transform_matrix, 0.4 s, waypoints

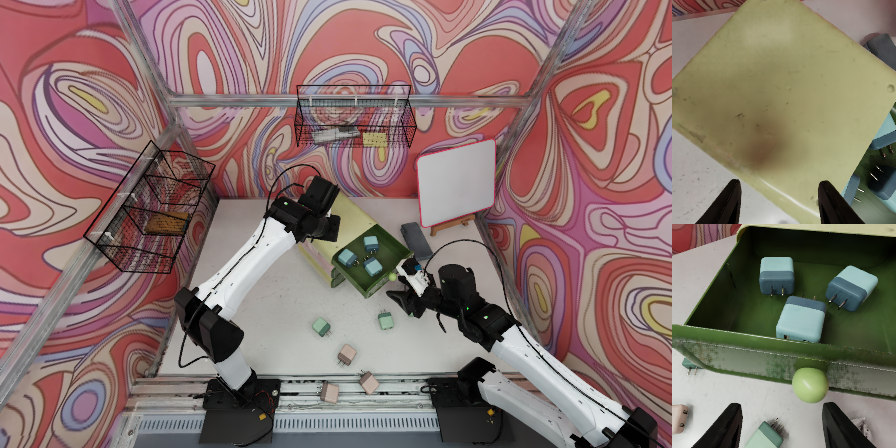R 223 -116 190, 56 66 -51, 76 -65 -1, 51. L 360 78 276, 55 -19 -81, -25 -97 5, 50. Camera -129 53 883, 64 0 -77, -1 -100 0
right matrix: 0.332 0.761 0.557 0.223 0.382 -0.648 0.659 -0.116 0.863 -0.006 -0.506 0.190; gripper: 0.051
left matrix: 0.796 -0.248 0.552 0.360 -0.173 -0.967 -0.185 0.078 0.580 0.052 -0.813 0.276; gripper: 0.050

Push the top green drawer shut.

right matrix: 0.370 0.640 0.674 0.292 0.301 -0.768 0.565 -0.078 0.879 -0.006 -0.476 0.187; gripper: 0.050
left matrix: 0.555 -0.480 0.679 0.405 -0.311 -0.877 -0.366 0.071 0.771 -0.008 -0.636 0.276
